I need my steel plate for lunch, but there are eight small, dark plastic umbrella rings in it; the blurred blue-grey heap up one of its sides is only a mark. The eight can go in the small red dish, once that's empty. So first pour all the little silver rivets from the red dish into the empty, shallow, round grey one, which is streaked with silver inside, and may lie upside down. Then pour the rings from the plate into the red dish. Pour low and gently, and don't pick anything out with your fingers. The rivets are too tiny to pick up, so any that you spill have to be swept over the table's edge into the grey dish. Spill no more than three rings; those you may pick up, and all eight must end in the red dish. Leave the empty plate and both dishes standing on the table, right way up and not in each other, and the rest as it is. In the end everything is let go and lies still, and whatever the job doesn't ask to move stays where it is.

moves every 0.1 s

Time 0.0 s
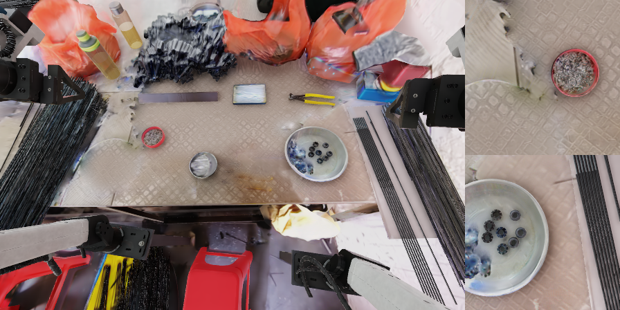C565 R573573302507588547599499487094 L401574323507589544599498489094

L499503507506494501500
L498506514512488502500
L503513515517483502500
L506511515523480503500
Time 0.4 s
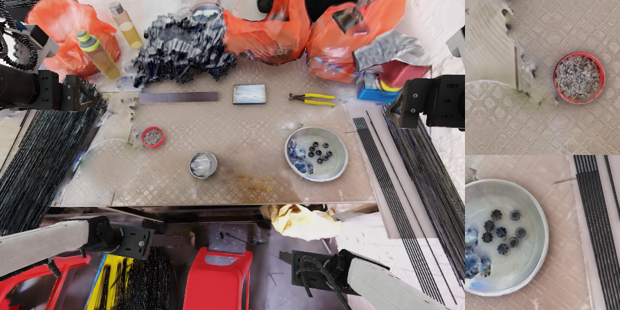C565 R573573302507588547599499487094 L403582324503588547600499496094

L509513514527478503500
L508514516528475502500
L508516517529474501500
L507515518529474500500
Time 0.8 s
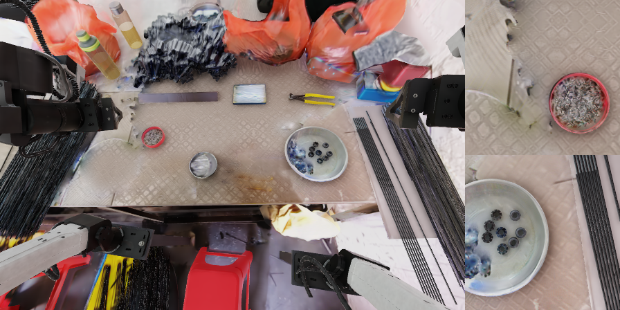C565 R573573302507588547599499487094 L409595323490580560599504510094

L503505517526477499500
L503503516526478498500
L505505514527478497500
L506507510524481498500
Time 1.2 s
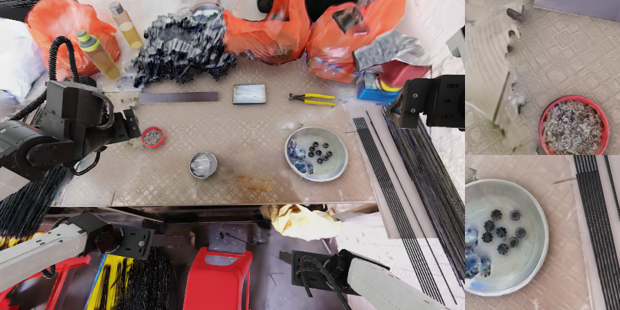C565 R573573302507588547599499487094 L413605324480569569597504525094

L507510509523481497500
L507510510524480497500
L508514509522481497500
L508519507520482498500
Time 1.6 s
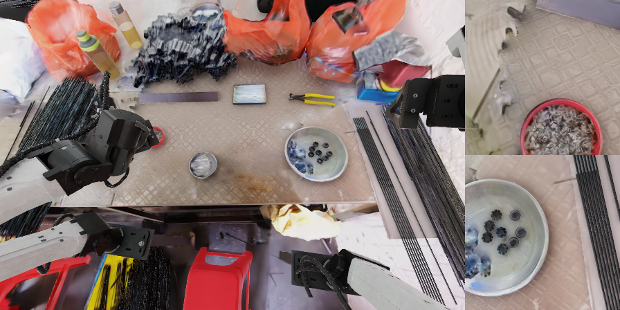C565 R573573302507588547599499487094 L418615324470560575593501536094

L508519507521482497500
L510520506521483497500
L509522505519485498500
L507518505517487499500
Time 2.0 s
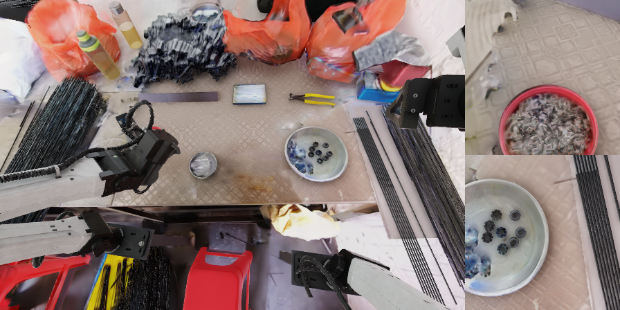C565 R573573302507588547599499487094 L422627324461551577589499546094

L505514504515488499500
L503508503514490499500
L501506502510493500500
L500503501508495502500
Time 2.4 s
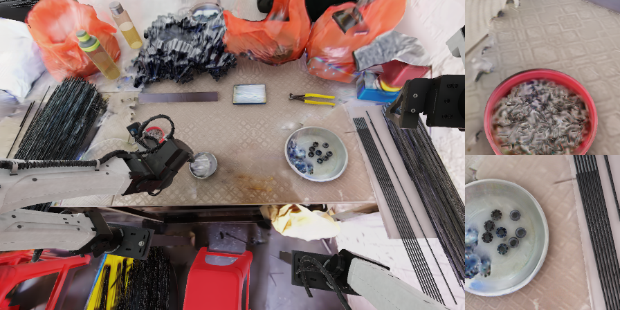C565 R573573302507588547599499487094 L424633325457547577586496551094

L499503500505497503500
L498503499504498504500
L498503499503498504500
L497504499503498505500
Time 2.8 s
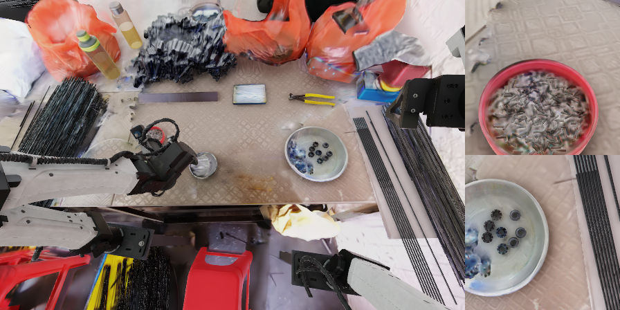C565 R573573302507588547599499487094 L424636324456546577586496552094

L497504498502499506500
L497503499502499506500
L497500499503499505500
L496498499503498505500
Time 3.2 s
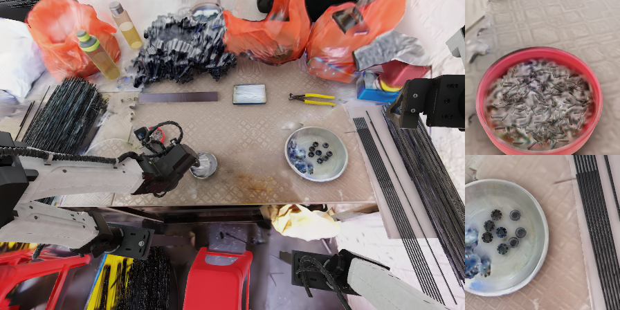C565 R573573302507588547599499487094 L425638324455547576586498551094

L496496499503498504500
L496495499503498504500
L496495499503499504500
L496495499503499505500
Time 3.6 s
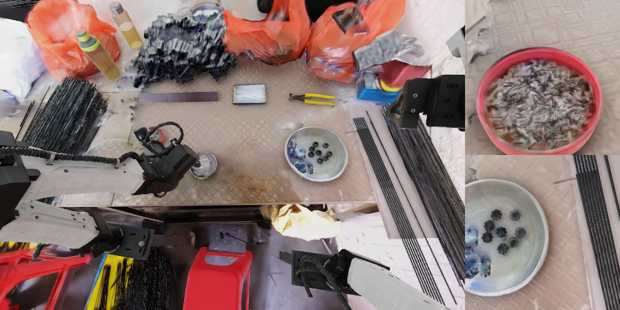C565 R573573302507588547599499487094 L425638324455546577586498552094

L496496499502499504500
L497498499501499503500
L497499499
hold
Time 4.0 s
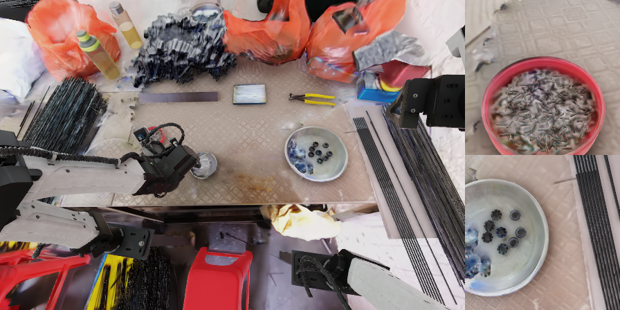C565 R573573302507588547599499487094 L424637324453543577585499552094

hold
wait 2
L501504504500501500500
L503506510500502499500
L501509512
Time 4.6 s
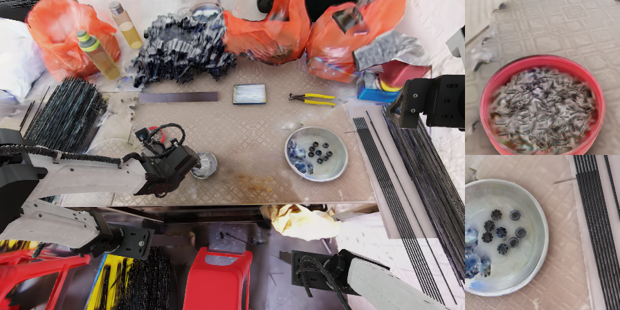C565 R573573302507588547599499487094 L424638324453543577585500552094

L499509514501502498500
L497508516501502497500
L497508517501502497500
L499507518501503496500
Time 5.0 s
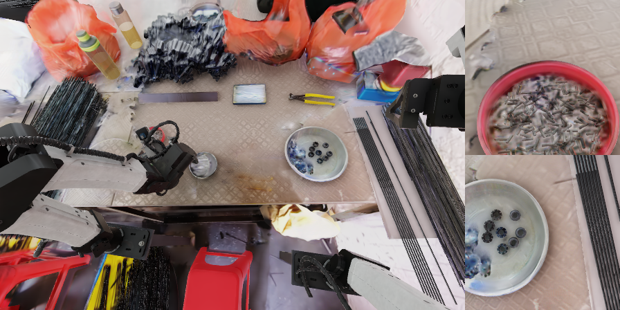C565 R573573302507588547599499487094 L421641327452541577585502552094

L499507519500503496500
L499506520500504495500
L498504522501504495500
L498504521501504495500
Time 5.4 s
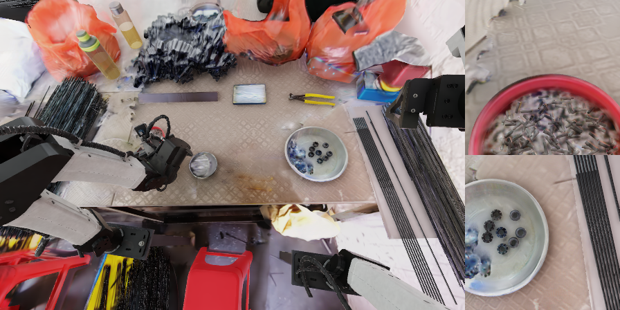C565 R573573302507588547599499487094 L418643331451542577585502553094

L499502521501504496500
L501501519501504496500
L501500516501504496500
L500501514501503496500
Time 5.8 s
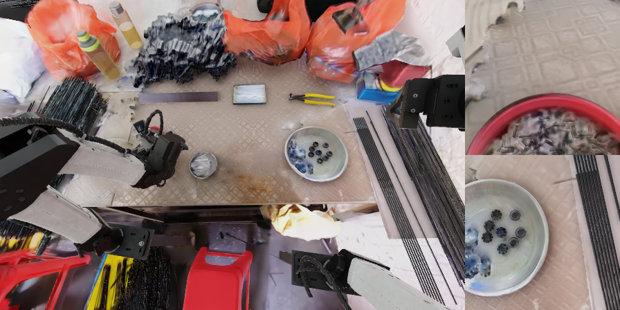C565 R573573302507588547599499487094 L416644334451542577585503552094

L499501513501502496500
L498502512501501496500
L499501511501501496500
L502500510502502495500
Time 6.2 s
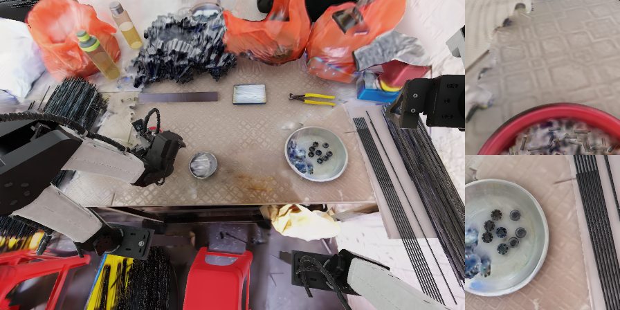C565 R573573302507588547599499487094 L414644336449542575584505554094

L504498510502503495500
L505498510502503495500
L505499509502503495500
L505499509502502495500
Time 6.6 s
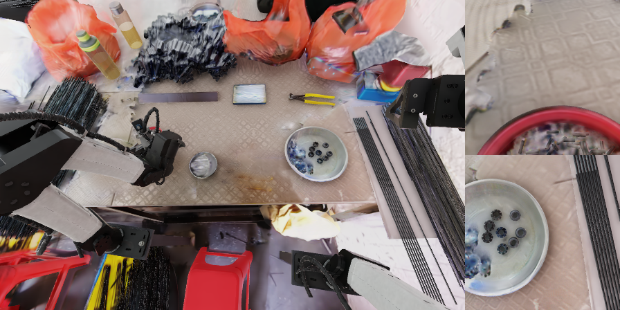C565 R573573302507588547599499487094 L414644336450542576584504554094

L505499508502502495500
L504499507502502496500
L504498506502502496500
L503498504
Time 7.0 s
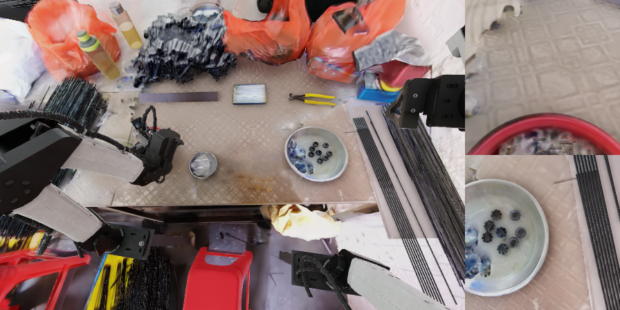C565 R573573302507588547599499487094 L415644338453543577585500552094

L502499502
hold
hold
hold
hold
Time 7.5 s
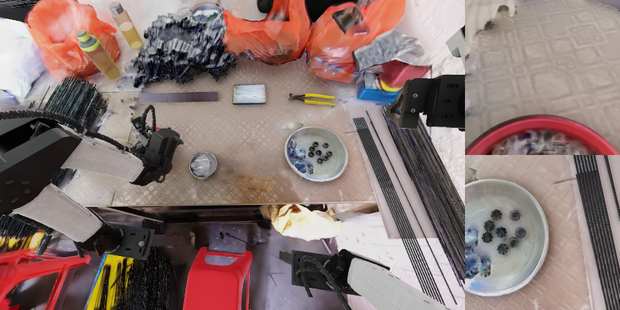C565 R573573302507588547599499487094 L415644338454543577586499552094

L499500500500500501460
L499499500500500501460
L499499499500500501460
L499500499500499500460
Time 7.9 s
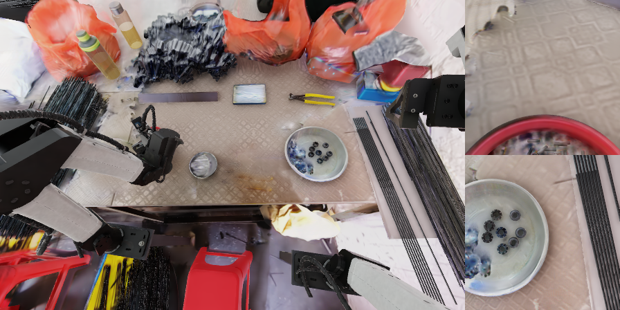C565 R573573302507588547599499487094 L415644338454543577586500552077

L499500500500499500460
L498495493498498502490
L496490487495497503490
L502486483492497501490
L508483482490497499490
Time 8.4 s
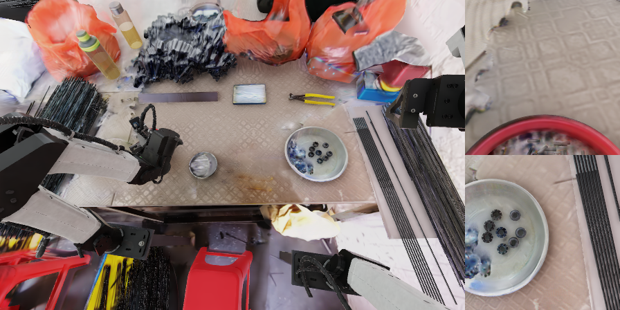C565 R573573302507588547599499487094 L415642336452546575585502553077

L515482483489498496490
L515485481487497495490
L514489476484497494490
L514491473482496493490
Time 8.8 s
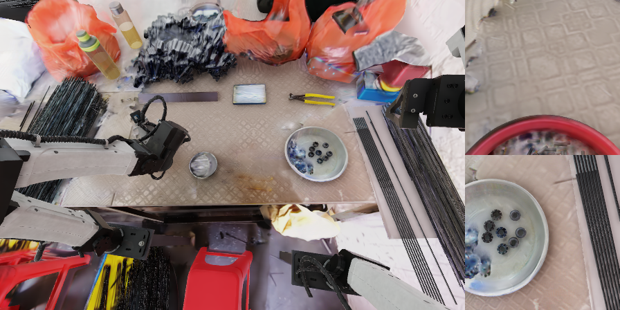C565 R573573302507588547599499487094 L421637333454556569584502554077

L518490470480496491490
L520488468478495489490
L524486465476495488490
L526486462474494487490
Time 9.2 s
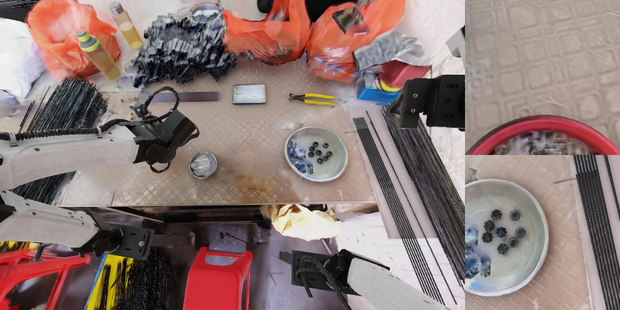C565 R573573302507588547599499487094 L430634329462572557583499556077

L528487460473494486490
L528490458472495486490
L527494457471495487490
L527498456470496488490
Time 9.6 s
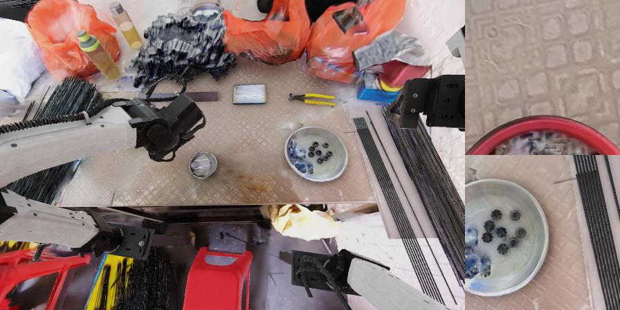C565 R573573302507588547599499487094 L442629324475588541580495559077

L529499456470496488490
L530499455470496487490
L531498455470496486490
L532498456470496486490
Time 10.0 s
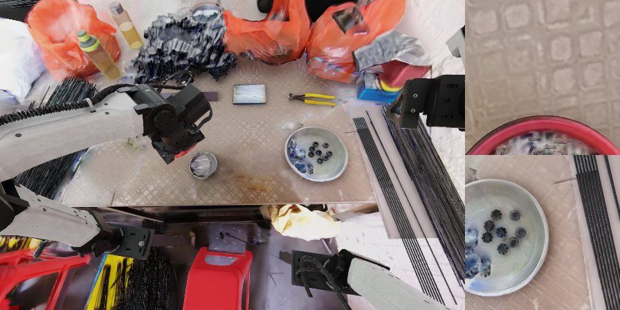C565 R573573302507588547599499487094 L452629317491598520578495562077

L534499457471496485490
L534499459473497485490
L525498464478497489490
L522498468480498491490
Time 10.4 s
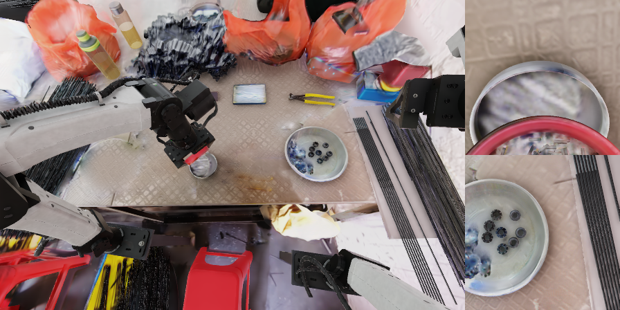C565 R573573302507588547599499487094 L462630311506600502576494565077

L520498471482498492490
L519498473483498492490
L517498475485499493490
L515497479488499495490
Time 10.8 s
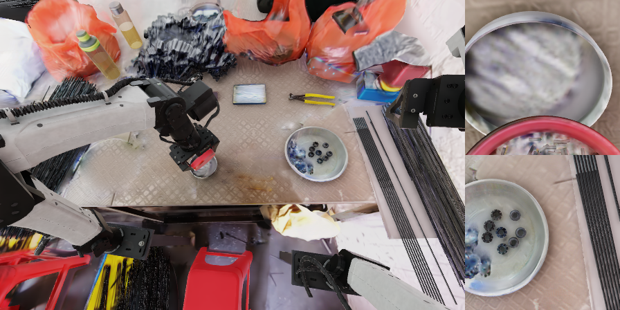C565 R573573302507588547599499487094 L466630307514599492575495566077

L512499481489499497490
L510501483490500498490
L509502484491500498490
L508503484491500498490
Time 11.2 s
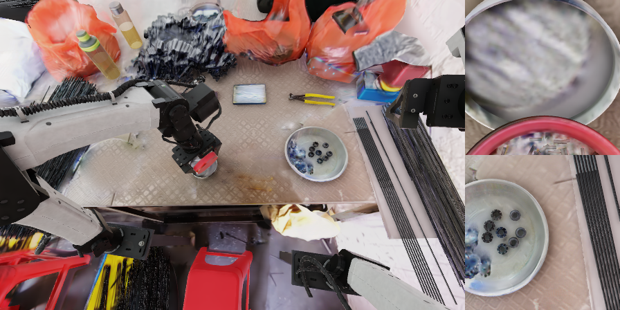C565 R573573302507588547599499487094 L468632305516598487574497567077

L507504484492500499490
L506503485492500499490
L504503485493500500490
L503501485493500500490
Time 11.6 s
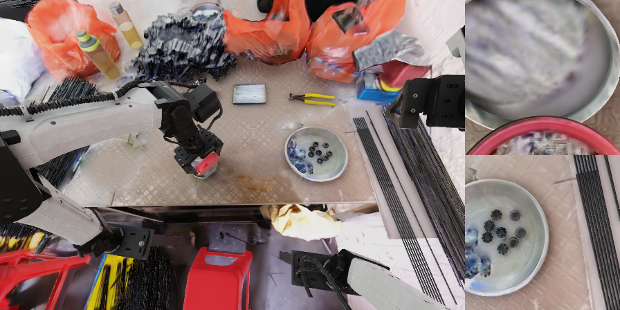C565 R573573302507588547599499487094 L469632305517597486574497567077

L502501485494500501490
L502501485494500501490
L501501485494500501490
L500501487494500501490
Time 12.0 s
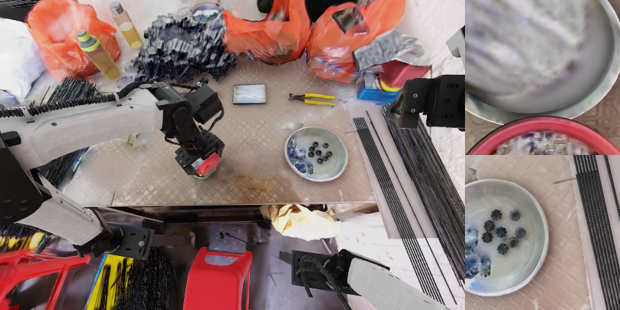C565 R573573302507588547599499487094 L471632303519597484575497566077

L498501490495499502490
L496501493496499502490
L495501494497500502490
L496500496
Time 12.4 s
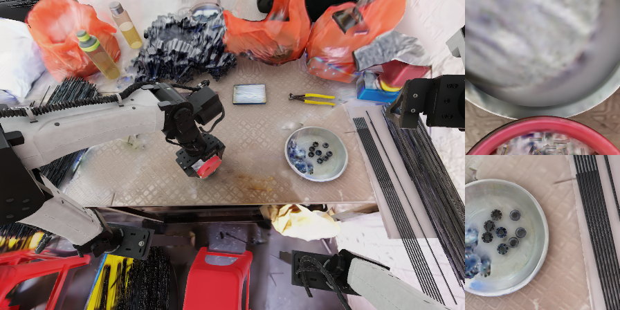C565 R573573302507588547599499487094 L471633302518596481574499567077

L496500497
L497500498
hold
hold
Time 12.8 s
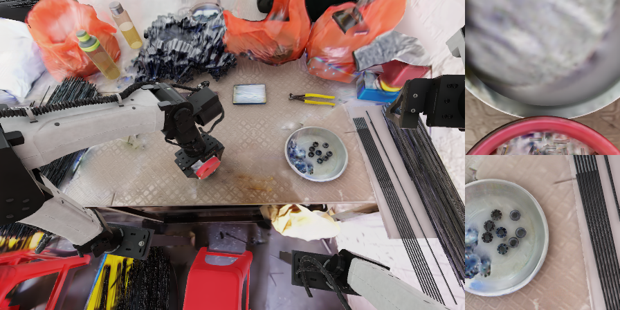C565 R573573302507588547599499487094 L470633301517596480574500567077

hold
hold
R500500500500500500460 L502500499496502496490
R500500500500500500460 L505500497492503491490
R500500500500500500460 L504500497489503489490
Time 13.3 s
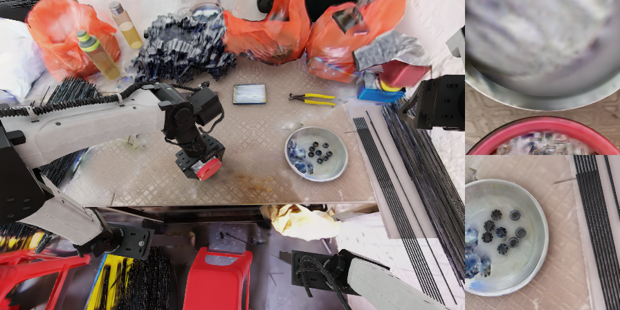C565 R573573302507588547599499487055 L471632300519595477575500566077

R500500500500500500472 L501501499488502489490
R500500500500500500482 L498501501489501490490
R500500500500500500495 L498501500489501491490
L498501500490501491490
